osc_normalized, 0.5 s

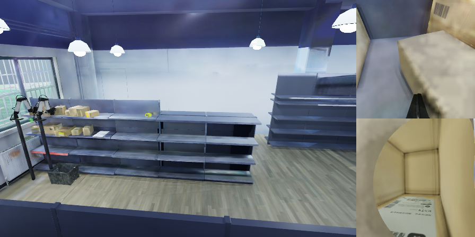R 337 -218 63, 73 64 -24, 28 4 96, 24. L 306 -81 65, 88 -32 -35, -31 -95 9, 0. Camera -2938 -3084 1066, 95 10 -30, 10 -99 0

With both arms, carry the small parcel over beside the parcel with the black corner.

[0.000, -0.003, 0.002, 0.003, 0.006, -0.007, 0.48, -0.005, -0.007, -0.002, -0.002, 0.004, -0.006, 0.99]
